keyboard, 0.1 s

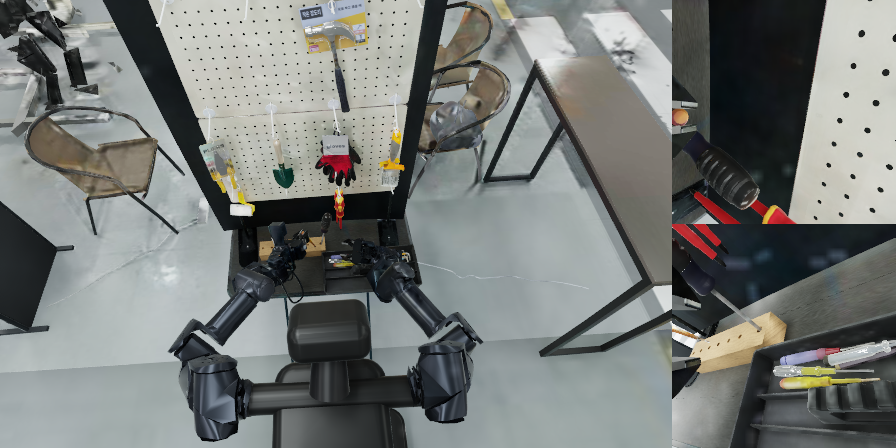R 0 1268 716, -60 65 47, -16 48 -86, 36. L -149 1228 755, 32 42 85, 93 -31 -20, 12. Camera 1448, -2 84 55, 100 3 0

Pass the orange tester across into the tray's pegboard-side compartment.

R> a10 r6 s3 i1 j3 L> r3 s5 i1 l4 x12
